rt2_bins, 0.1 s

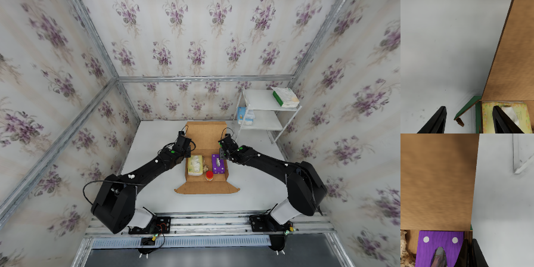R 365 -112 96, 59 1 -81, 0 -100 -1, 5. L 372 153 128, 68 -1 -73, -1 -100 1, 55. Camera -56 59 788, 64 -1 -77, -2 -100 1

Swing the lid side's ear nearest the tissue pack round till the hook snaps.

0 128 128 128 128 128 128 255 128 128 128 128 128 128 103
